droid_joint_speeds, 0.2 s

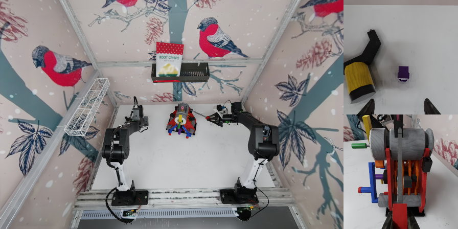R joints -6 112 80 -31 -71 -62, 436 -190 176, 24 93 -29, 97 -26 -1, 14. L joints -5 112 69 -3 -5 -3, 509 288 81, 69 5 -72, 3 -100 -3, 55. Camera -124 54 897, 64 1 -77, -1 -100 -2

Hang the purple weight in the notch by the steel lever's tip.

[0.00, 0.00, 0.00, 0.00, 0.00, 0.00, 0.99, 0.01, -0.01, 0.00, 0.00, 0.01, 0.00, 0.40]
